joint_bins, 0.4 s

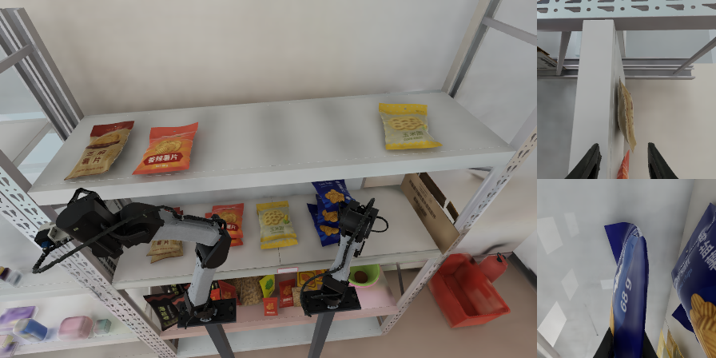R joints -36 104 19 82 -43 91, 362 -349 138, 99 13 -4, -4 5 -100, 20. L joints 115 68 112 -56 79 -80, 86 441 571, 82 57 -4, 2 4 100, 45. Camera -421 8 1068, 72 -4 -69, -9 -100 -3

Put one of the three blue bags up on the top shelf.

128 129 128 129 129 128 51 128 128 128 128 128 128 123
